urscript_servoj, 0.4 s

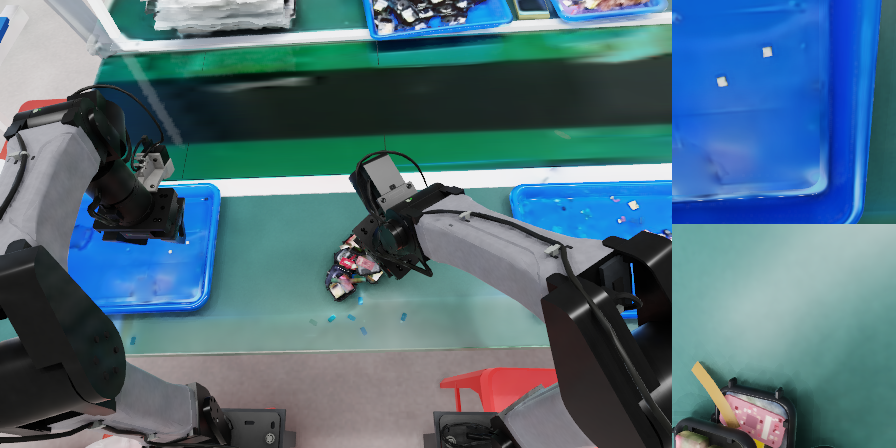R joints 32 94 54 -32 2 77, 289 -37 43, 28 14 -95, -67 -68 -30, 35. L joints 17 94 77 -73 1 17, 276 303 124, -1 -1 -100, -1 -100 1, 58. Camera -3 0 702, 46 5 -89, 2 -100 -5
servoj([0.5560, 1.6410, 0.9493, -0.5548, 0.0408, 1.3353]) # right
rq_move(158) # right
servoj([0.2957, 1.6440, 1.3396, -1.2685, 0.0176, 0.3053]) # left
rq_move(95) # left

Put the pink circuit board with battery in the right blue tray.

servoj([0.5514, 1.6452, 0.9488, -0.5491, 0.0516, 1.3342]) # right
rq_move(162) # right
rq_move(97) # left
